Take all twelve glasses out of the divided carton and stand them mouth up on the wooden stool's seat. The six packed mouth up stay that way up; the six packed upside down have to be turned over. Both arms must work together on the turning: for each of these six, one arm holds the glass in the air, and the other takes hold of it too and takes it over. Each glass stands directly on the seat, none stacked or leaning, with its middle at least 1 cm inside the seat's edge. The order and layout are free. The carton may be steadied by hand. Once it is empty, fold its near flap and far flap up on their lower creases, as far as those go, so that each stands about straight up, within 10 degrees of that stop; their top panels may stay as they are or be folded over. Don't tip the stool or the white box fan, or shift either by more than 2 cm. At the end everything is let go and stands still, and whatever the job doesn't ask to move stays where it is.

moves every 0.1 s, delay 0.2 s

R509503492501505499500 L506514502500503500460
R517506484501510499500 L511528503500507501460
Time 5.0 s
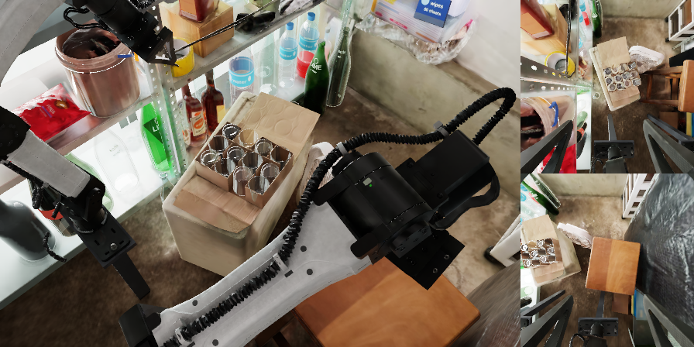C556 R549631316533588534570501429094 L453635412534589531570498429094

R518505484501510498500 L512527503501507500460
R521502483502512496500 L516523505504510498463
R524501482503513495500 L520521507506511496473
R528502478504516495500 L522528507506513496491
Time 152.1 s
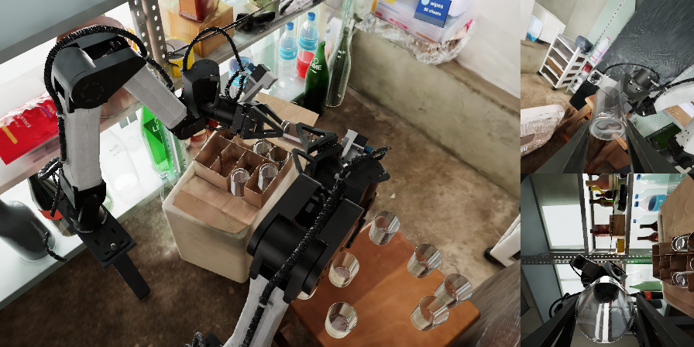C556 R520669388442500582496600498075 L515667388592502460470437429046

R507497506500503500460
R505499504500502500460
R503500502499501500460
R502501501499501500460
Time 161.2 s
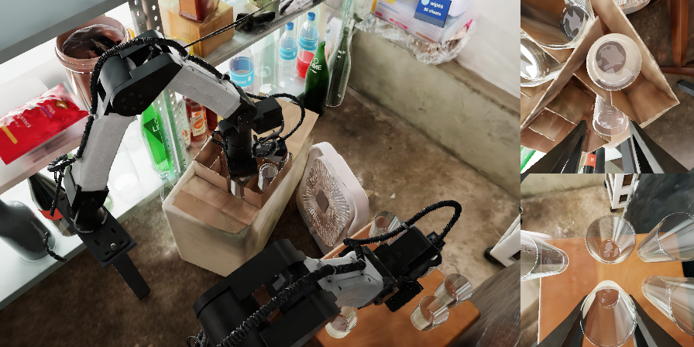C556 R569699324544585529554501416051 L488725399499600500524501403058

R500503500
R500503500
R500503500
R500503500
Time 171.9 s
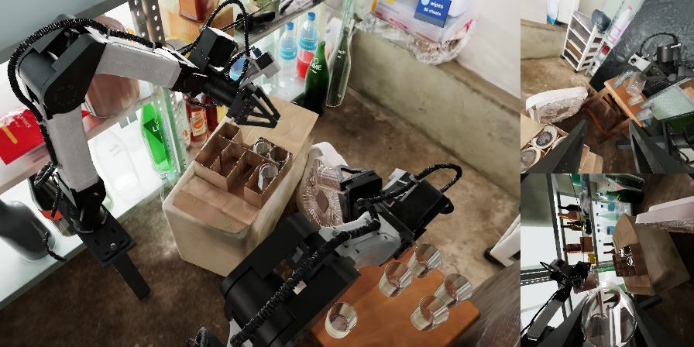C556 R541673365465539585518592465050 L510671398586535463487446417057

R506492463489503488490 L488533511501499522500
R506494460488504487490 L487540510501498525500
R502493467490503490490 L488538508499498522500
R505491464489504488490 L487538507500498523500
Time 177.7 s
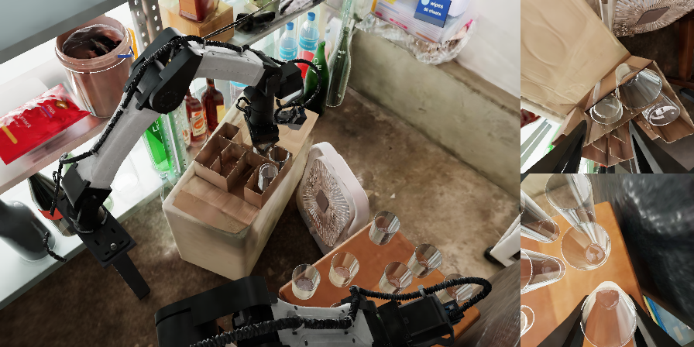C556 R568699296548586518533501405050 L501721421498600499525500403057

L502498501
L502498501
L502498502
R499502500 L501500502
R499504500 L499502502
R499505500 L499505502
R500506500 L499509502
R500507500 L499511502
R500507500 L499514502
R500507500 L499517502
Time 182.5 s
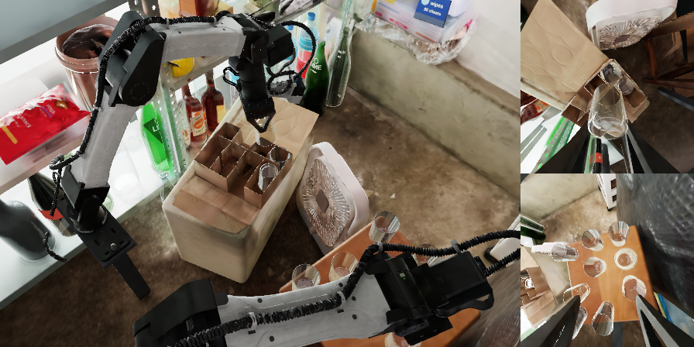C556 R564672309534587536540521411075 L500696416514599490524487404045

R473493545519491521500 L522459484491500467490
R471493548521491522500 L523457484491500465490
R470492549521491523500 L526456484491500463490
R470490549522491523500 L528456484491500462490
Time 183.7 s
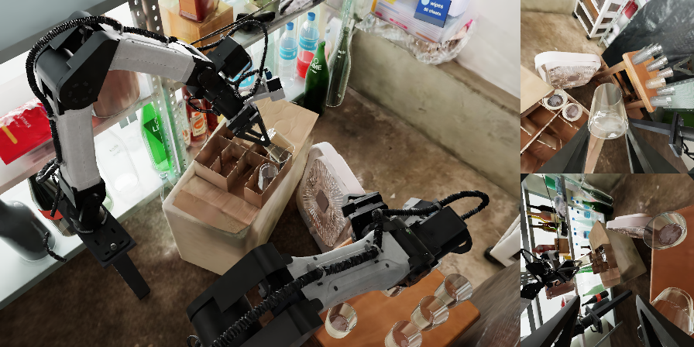C556 R544672347478559578532580449075 L506687397572560465506444417045

R474487547523489523500 L524438487493502458490
R476488543522490522500 L522436487495503459490
R484487532517492517500 L519438490498504465490
R487485527516492514500 L516445489500505470490
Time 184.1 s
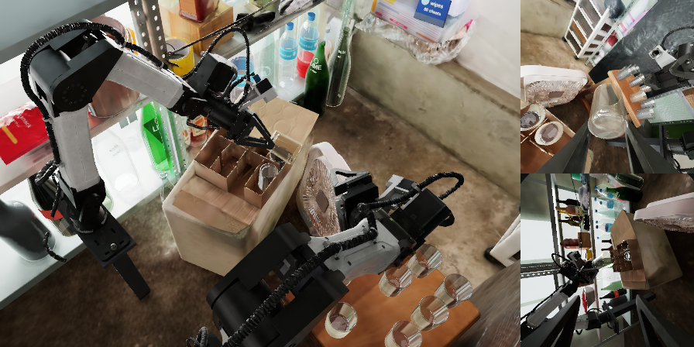C556 R537672362462537585519593469075 L509683393587535465496433426045

R490484525515493512500 L512457490500505476490
R488488523513492512500 L509465490500505480490
R488491519510493511500 L507469490501505482490
R491490513508494507500 L505472492502505485490
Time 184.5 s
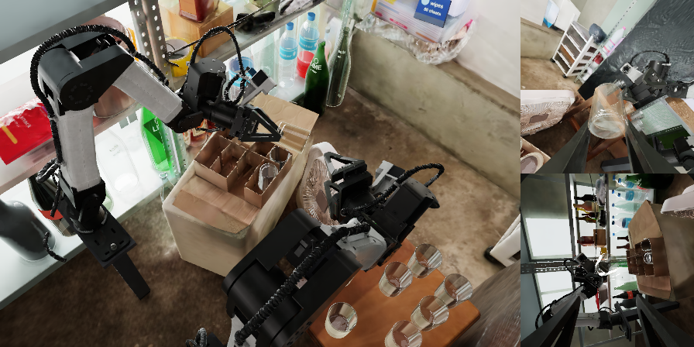C556 R534671370454519587508598483075 L513675391592514465483432428045

R493490510507495506500 L503475493503504488490
R492493509506495505500 L502478494504504490490
R491497509505495506500 L502481494504504492490
R490499508504495506500 L502484494503504493490
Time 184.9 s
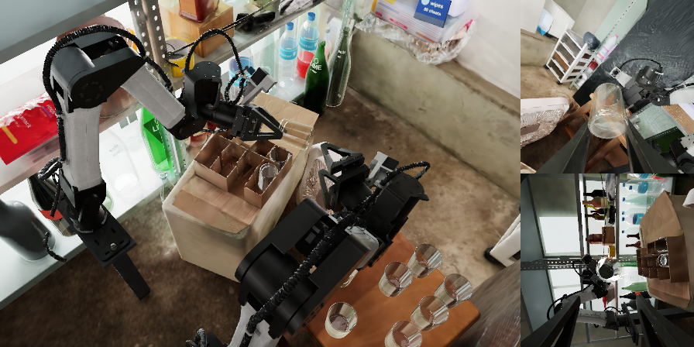C556 R532669375451509587503600491075 L514671390593506464477433430045

R491499508504495506500 L502485494503504494490
R492498508504495505500 L502486496503503494490
R493499505503496504500 L502489498503502495490
R495498503502497503500 L502492500502501496490
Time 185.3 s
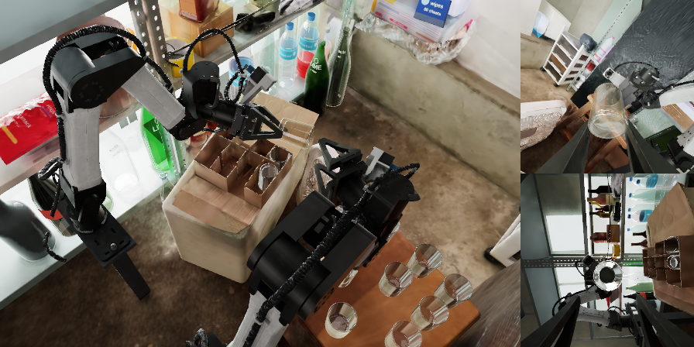C556 R531668378448503586498600496075 L514669389592504462474434430045

R496498501501498502500 L502495501
R497500501 L503497502
R497503501499498502500 L502498502
R497504501498498502500 L502498502
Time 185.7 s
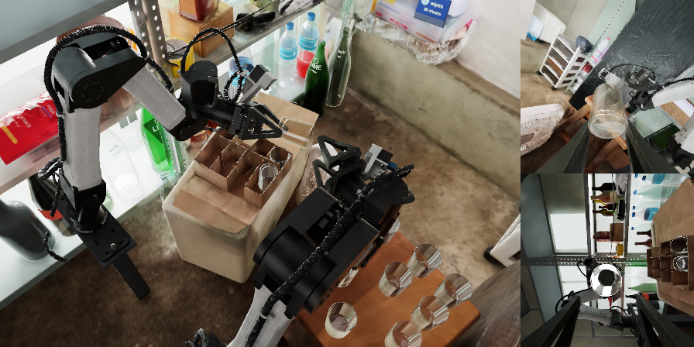C556 R530667379447499585497600499075 L514668388592501460470436429045

R497504501
R498504501
R499503501
R500503501
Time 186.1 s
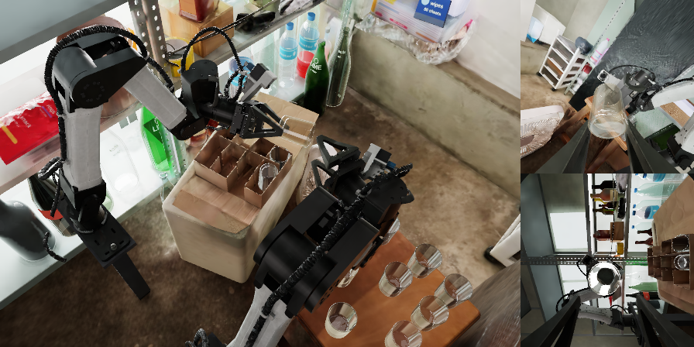C556 R529667379446499584497600499075 L514667389592501460470437429045

R501501501
hold
R496499510
R490496519
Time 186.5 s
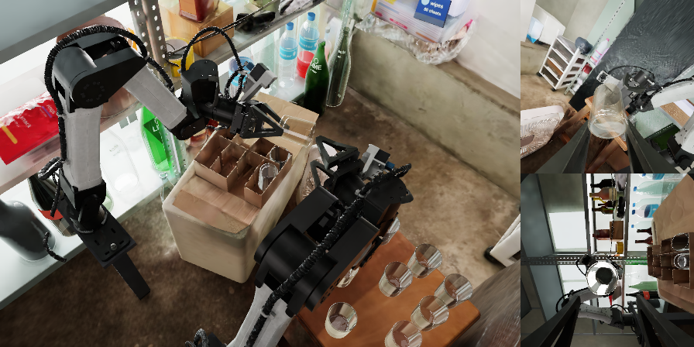C556 R529668379446500584496600498075 L514667389592500460470437429045

R486494527
R488492531
R494494529501504499500
R499495525501505500500
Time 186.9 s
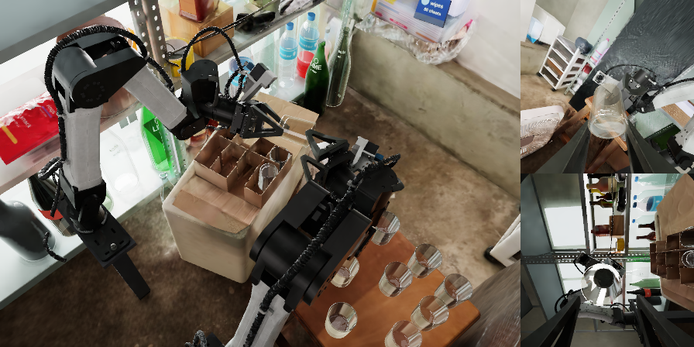C556 R523667384442500581495600497075 L514667389592500460470437429045

R504496517500506500500
R506497511500506500500
R508496507500505500500
R508495505501505499500
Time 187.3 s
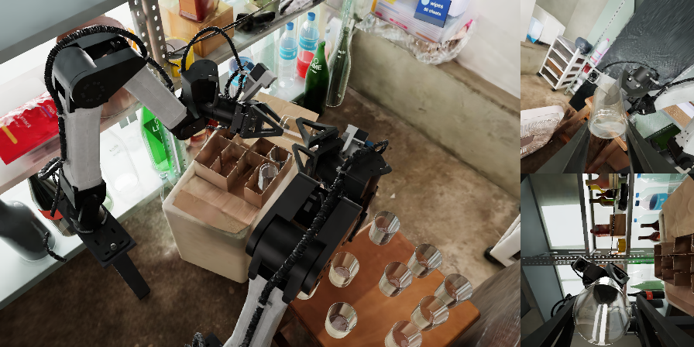C556 R520667390442500581495600496075 L514667389592500460470437429045

R507495505502504499500
R507494504502504499500
R506494504502503499460
R504495503502502499460
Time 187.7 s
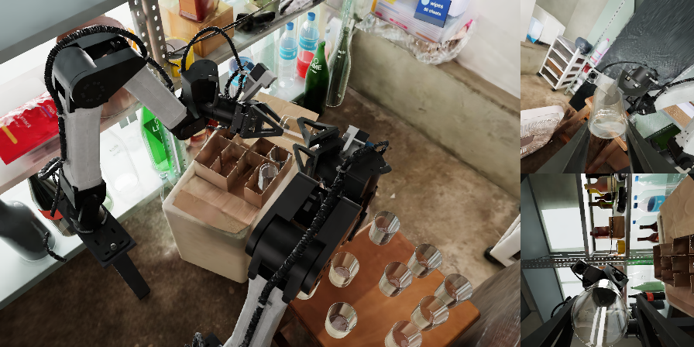C556 R521667390443501582495600496075 L514667389592500460470437429045

R503497501501501499460
R502499500500501500460
R502499500500501500460
R501499500500501500460
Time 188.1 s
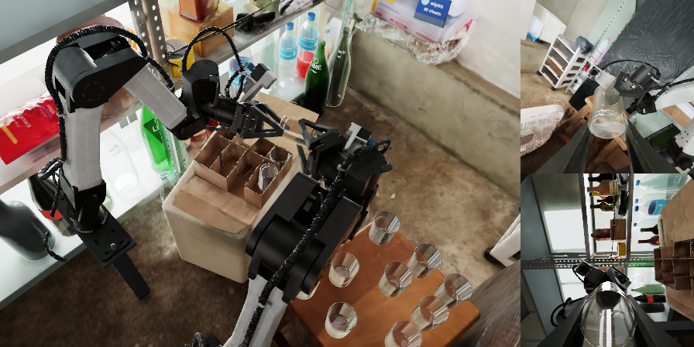C556 R522666391444500583495600497050 L515667389592501460470436429045

hold
hold
L500499500501500500514
L500499500501500500512
L500499500501500500511
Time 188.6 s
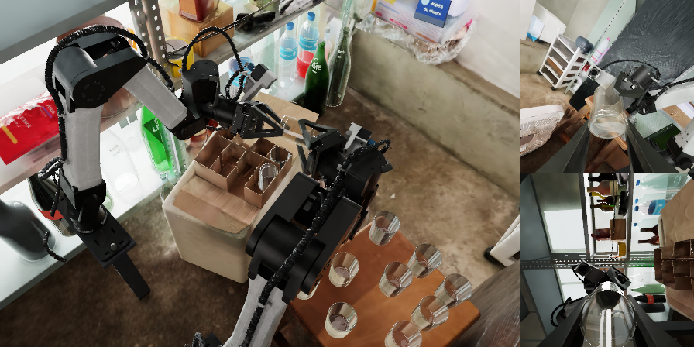C556 R522666391444500583495600497050 L515667389592501460470436429045

hold
R498499498
R497499498
R510499490499499498490 L490501505501500502500
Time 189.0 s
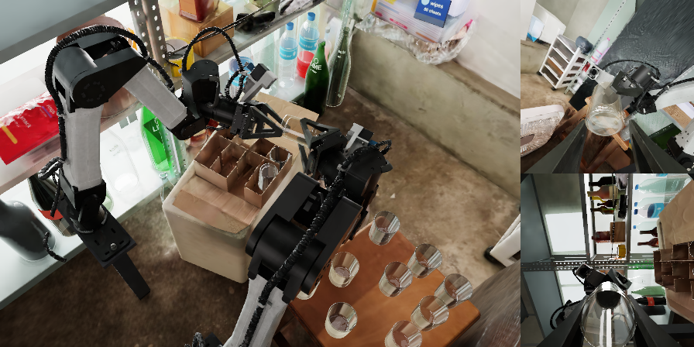C556 R523666392446500584495600497050 L515667389592501460470436429056

R523500482498499497490 L480502509501500504500
R522499482499499496490 L480501509501500504500
R521495473496501489490 L482508508504500510500
R513492467493500482490 L486519504505501517500
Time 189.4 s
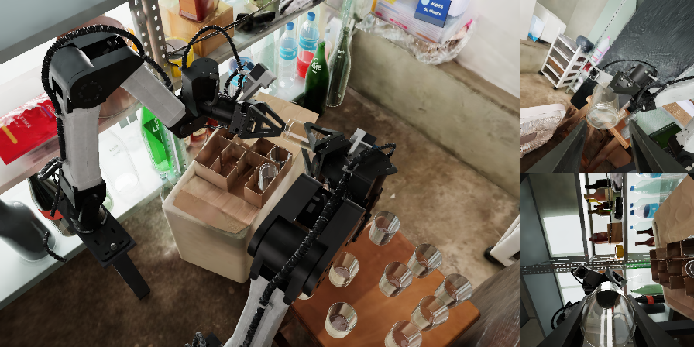C556 R526669389448503585493600493050 L513667390592503461471437428056

R508490460489500478490 L489525503506501523500
R508493457487501476490 L491526506507501525500
R509506454483503477490 L490532506507499527500
R506515452480503479490 L488538505507498530500
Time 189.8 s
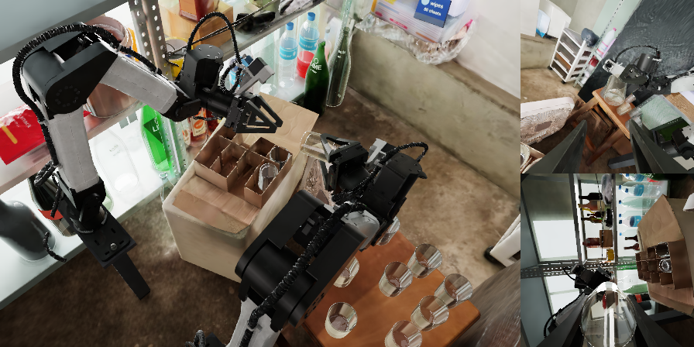C556 R534667381454517587507599484050 L511668392591516461477441423056

R505516451479503480490 L486539503507498531500
R506511451481503479490 L486536503507499530500
R508504452482503478490 L487535501507500530500
R509501453483503477490 L487538500507500530500
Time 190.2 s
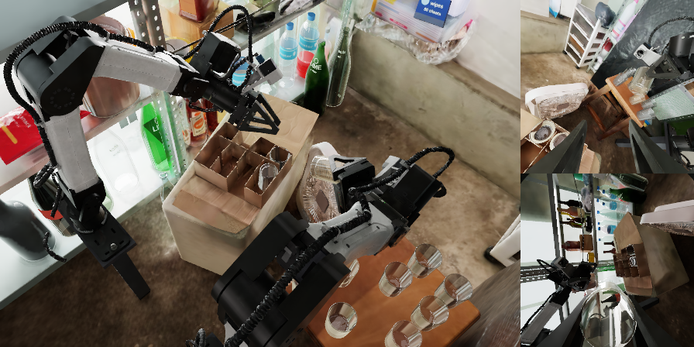C556 R538670367465542584524590464050 L511673396585541466492446416056

R510501454482503477490 L486541501506499532500
R510501454482503478490 L485543502506499532500
R511503454482503478490 L484542503506498532500
R511504453481504479490 L484540503506498532500
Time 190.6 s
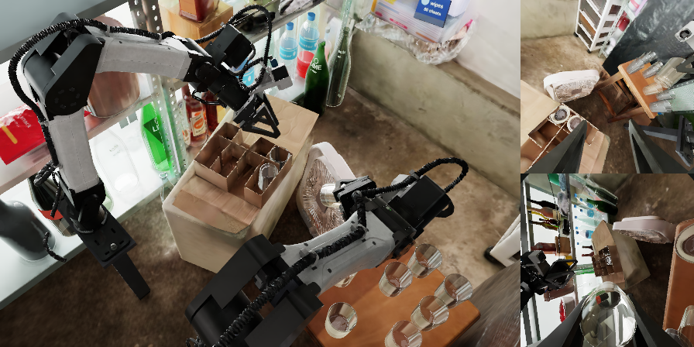C556 R542671354482563576539575447050 L511678397573563472503456410056

R511506452481504479490 L484538503506498532500
R510509451480505480490 L484537504507498531500
R509511450480505480490 L483537505507498531500
R510511451480505480490 L481537505507497532500
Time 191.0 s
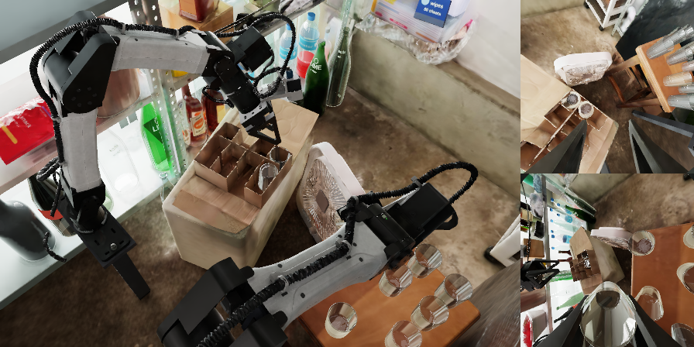C556 R548671341502577564550555433050 L511685399555581480513468406056

R512510451480505480490 L481537505507497532500
R514510451479505480490 L480538505508497532500
R514517454480505480490 L478541504507496531500
R513525456481505481490 L478543504507496530500
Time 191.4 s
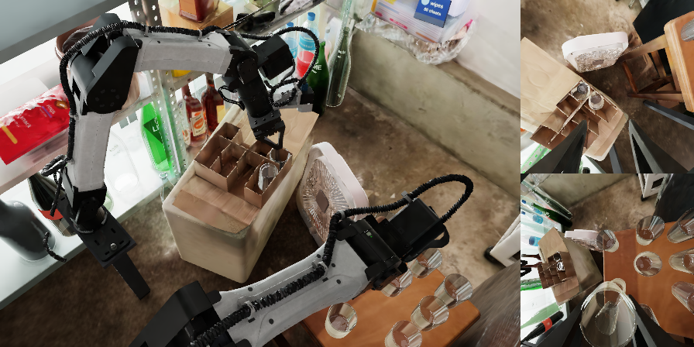C556 R551673328522585548553531421050 L511692401535593489518482403056

R513522467486503483490 L477538503505495526500
R514524480491502486490 L479541503503495522500
R515522491496500488490 L480541502502495518500
R513524497499500490490 L482541502501495515500
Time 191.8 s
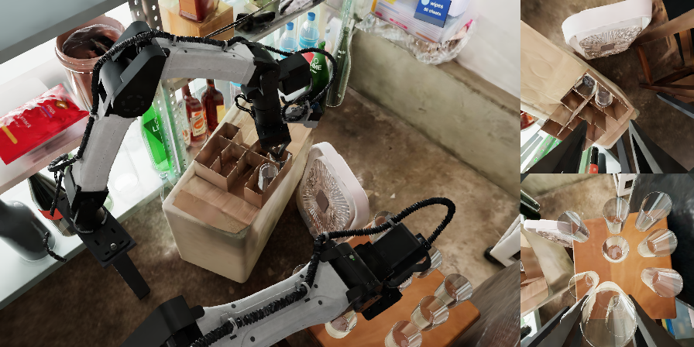C556 R551682315534589530552509415050 L510701402516599498519494402056

R512521499500499491490 L484539501501495513500
R512515501501499492490 L487532500501495511500
R512513502501499494490 L488530499500496509500
R510512502501499495490 L489529499500496507500
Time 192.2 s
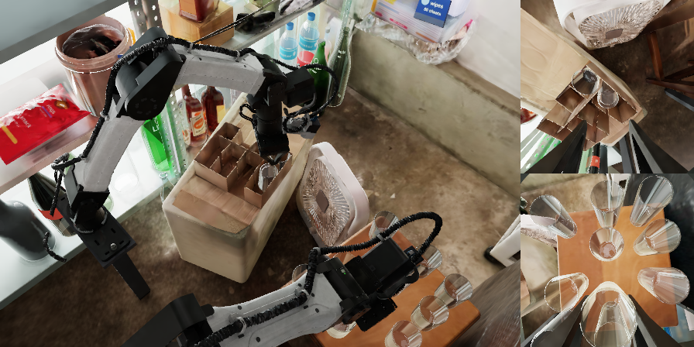C556 R552690313539588527551504414050 L507709403506600500521499402056

R508512501500499495490 L490529499499496506500
R506512500500499496490 L489529499499496506500
R506511500500499496490 L486531497498496507500
R506511501500498497490 L485532496498496508500
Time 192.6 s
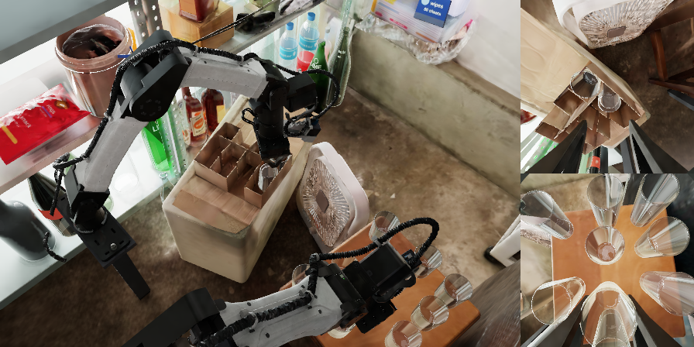C556 R553694313540587528551503414050 L508711404505600501521500402056

R505511500500498497490 L484532496498496508500
R505510500500498497490 L485530496498496507500
R504506500500499497490 L484526496498496507500
R504504501500499497490 L484524496498496507500
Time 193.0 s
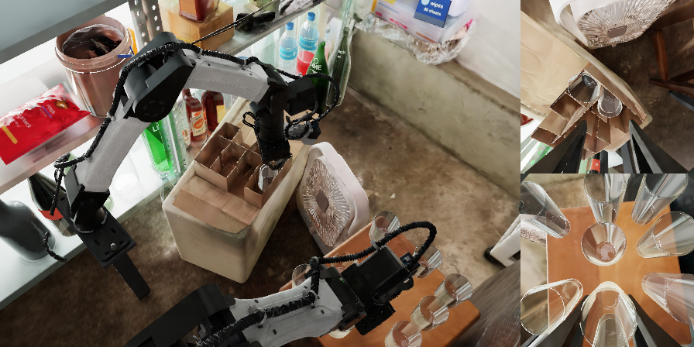C556 R554697313541587528551503414050 L508714404505600501521500402056

R504502501500499497490 L485522496498496507500
R503503500 L484522496498496508500
R502504500 L484522496498496508500
R502504500 L485519496498496507500
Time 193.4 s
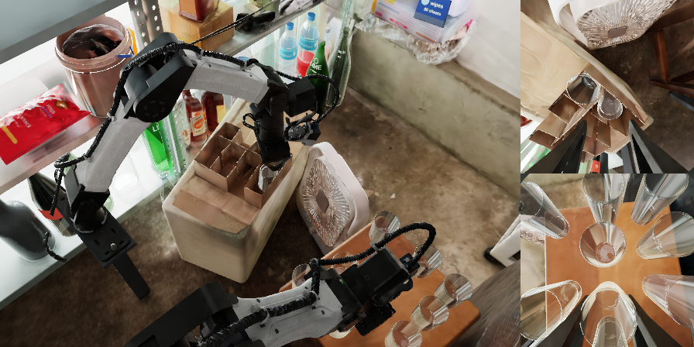C556 R554697314542586528551503414050 L508715404505600502521501402056

R501503500 L489512497499497505500
L496503500
hold
L500498501
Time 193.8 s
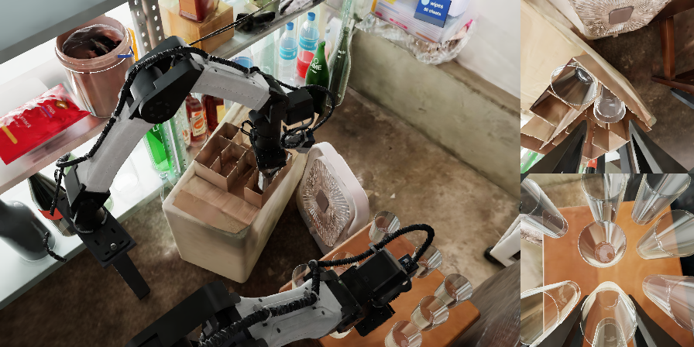C556 R554698313543586528551502414050 L504721403499600500524500403056

hold
hold
hold
hold
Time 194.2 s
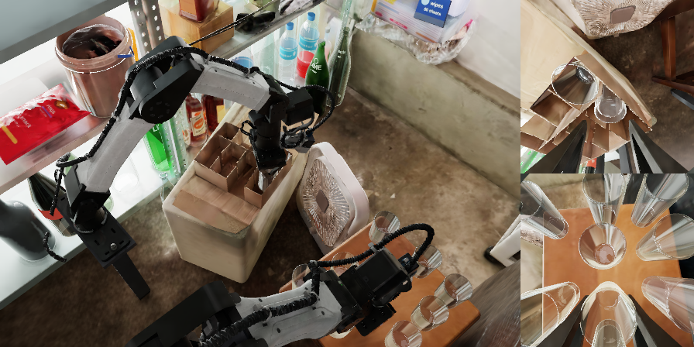C556 R555698314543586528552502415050 L504721403499600501525501403056

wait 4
R500503499 L501500500500502500500
R500504499 L502502500
R500506500 L502506500
R501505500 L502509500
R502503501 L502512500
R501503501 L502513500
R501503500 L503514501
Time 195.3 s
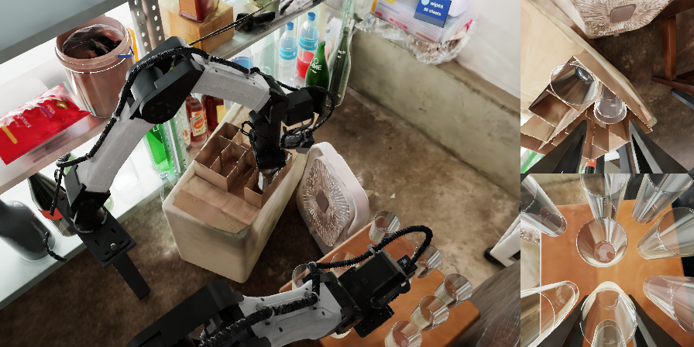C556 R554699313543586528552502415050 L504722403498600500525501403056

R500503500 L503514501
R500503500 L502513500
R500503500 L501511500
R500503500 L500509499
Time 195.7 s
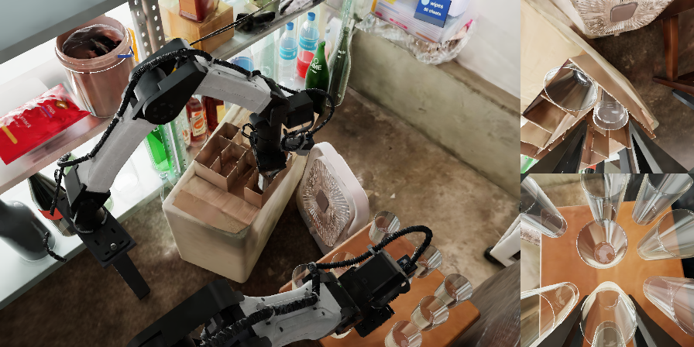C556 R555699314543586528552502415050 L505724403498600500525501403056

R499503499 L500508499
R499503499 L499508499
R499503499 L498508498
R499503499 L499505498
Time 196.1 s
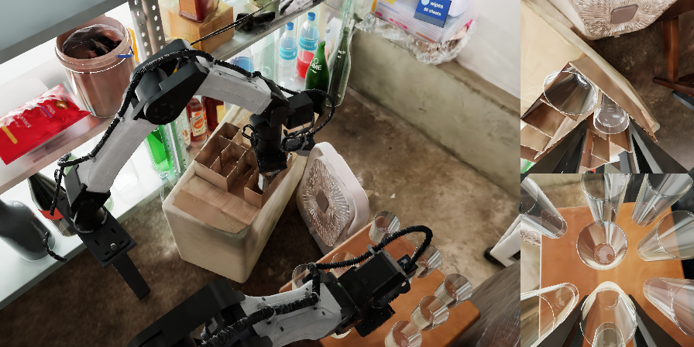C556 R555699314544585528552502415050 L505725403499600501525501403056

R499503499 L500502499
R498503499
R498502499
R498502499
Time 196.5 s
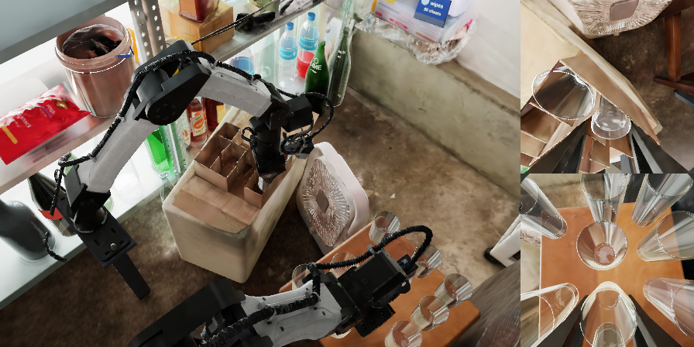C556 R555699314544585528552502415050 L504727403498600500524501403056

R498502499
R499502499
R498502499
R498502499500500501519 L500499500500501500460
R499502499500500501519 L500499500500501500460
R498502499500500501517 L500499500500500500460
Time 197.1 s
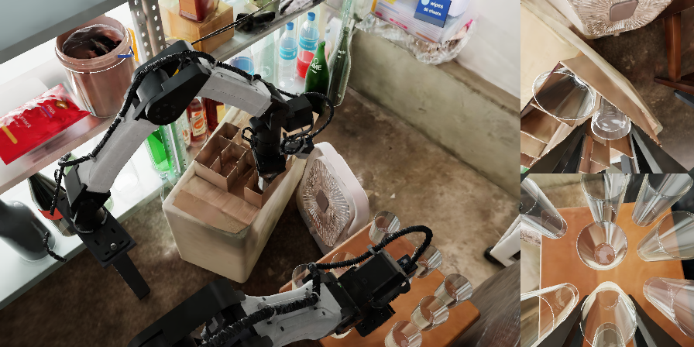C556 R555699314544585528552502415050 L505727403499600501523501403051

R500498500 L500499500500500500460
R502495501 L500499500500500500460
R502495501
R503486501 L501491501
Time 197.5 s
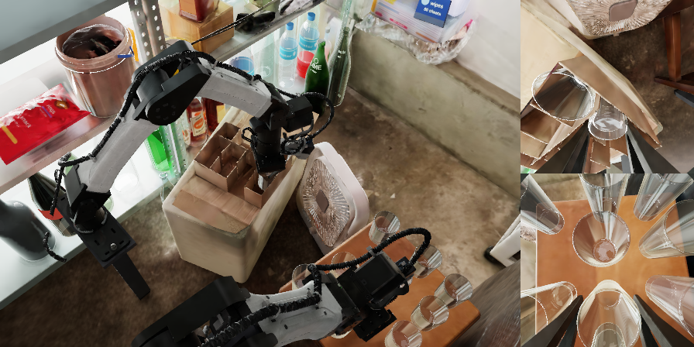C556 R554701313542586527552502415067 L505727403499600501523501403045

R504476502 L502483501
R504465502 L502471501
R504456503 L503459501
R501456501 L504449502
R497459499 L504441502
R492459500499499505500 L503431501500500496490
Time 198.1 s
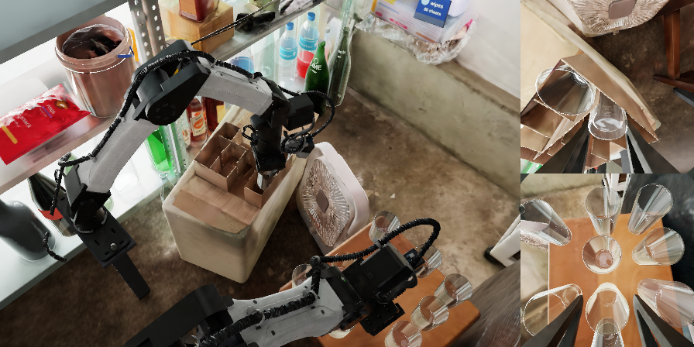C556 R557692314545584529552502414067 L504724403497600500523500403045

R489456502500498507500 L502424499500500495490
R484460511505496511508 L502423496497500488490
R479468520510494516508 L501425493494500482490
R477482518510495516505 L500440492493500483490
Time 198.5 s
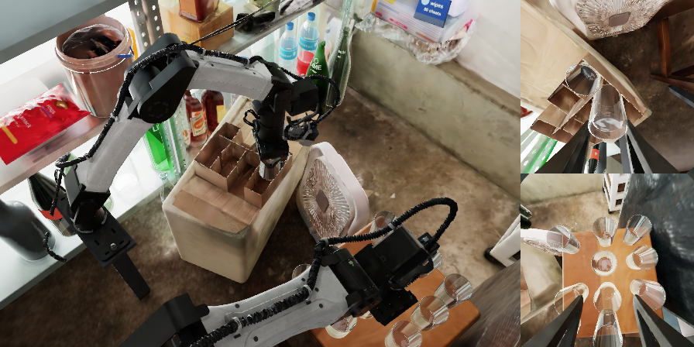C556 R558679316545585529552502415069 L506711403498600500522501403045

R475490524512494520500 L499451490490499481490
R475496529513494523500 L501461490487499479490
R475495536516493525500 L503465489486500474490
R475493539518493525500 L511461491487500469490
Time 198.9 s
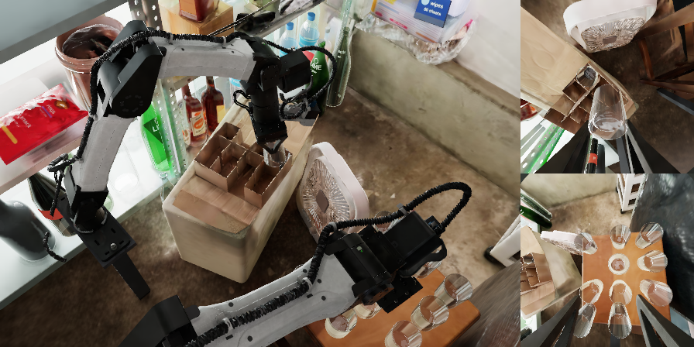C556 R555672321534585540556515419075 L506697401512599496522493403045

R474493540520493525500 L518457492488500465490
R473492542520492526500 L523455493489501462490
R473491543520492526500 L524457493489501461490
R474488545521491525500 L523458493489501461490
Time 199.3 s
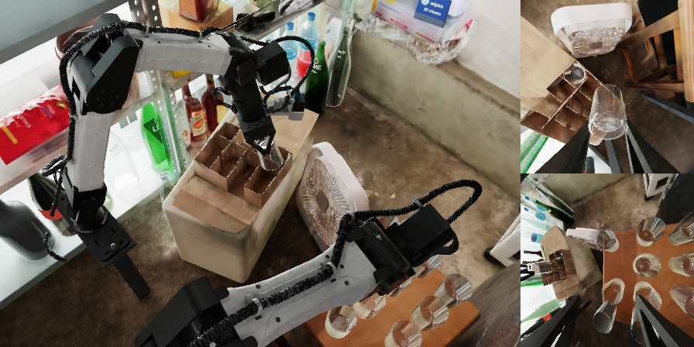C556 R551673330514583553555538426075 L504693397529594482522476405045

R474487545521491525500 L524456494489501461490
R476485545522492524500 L525453494489501460490
R479483546523492524500 L525450495489500459490
R480482547523492523500 L523448495489500459490
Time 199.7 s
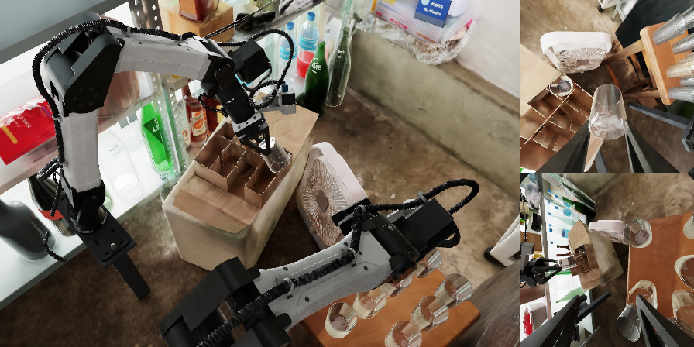C556 R545674340492575566548561437075 L505690394552581472515460410045

R480482547523491523500 L522445495489501459490
R480481546523491523500 L521443496490501458490
R480480545523491524500 L520441496490501458490
R480481543523491524500 L518439496491502458490
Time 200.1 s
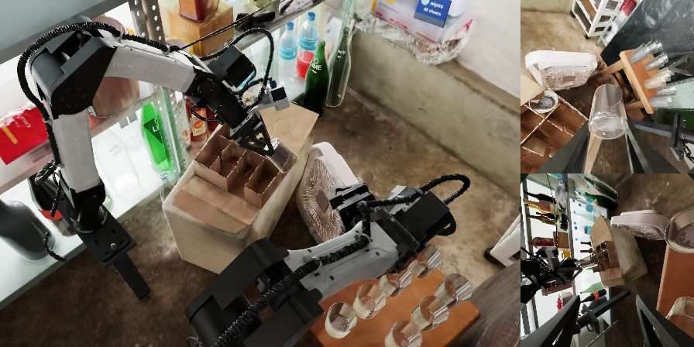C556 R540674352475558577537579452075 L508687391571561466506446416045

R479484542522490525500 L517437497492502458490
R478487537521490524500 L515436498494503459490
R482488528516491519500 L511443499497504466490
R484486523515492517500 L507452499498504471490
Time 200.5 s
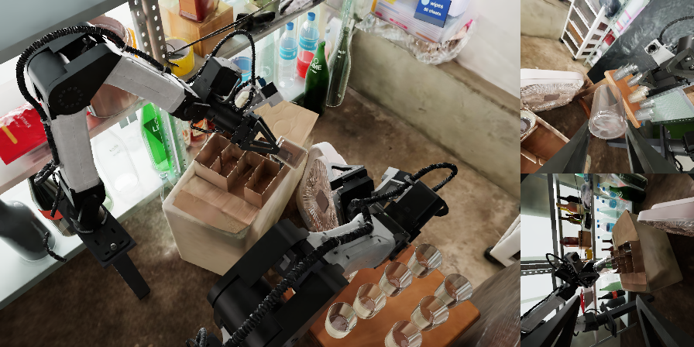C556 R536672365461536585523593471075 L512682389586534464494436424045

R487484521514492514500 L503459498500504476490
R486488519512492514500 L501464497500504479490
R486490517510492512500 L500468497501504482490
R488490511507493509500 L499471497502504485490
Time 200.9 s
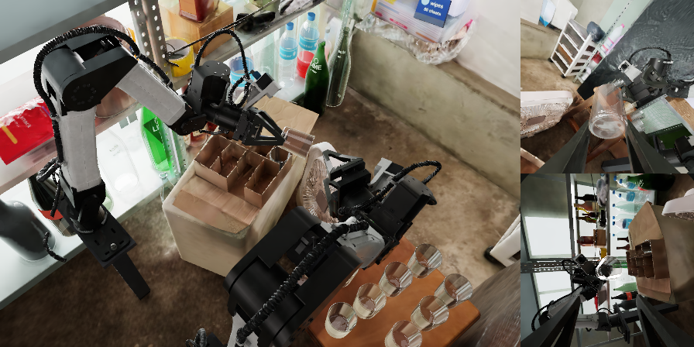C556 R534671372455519587510598484075 L515675389592514463481433428045

R488491509507493507500 L497474497503504488490
R488493508506493507500 L496478496504503490490
R487498509505493508500 L496482496504503492490
R486500509504493508500 L496484497503503493490
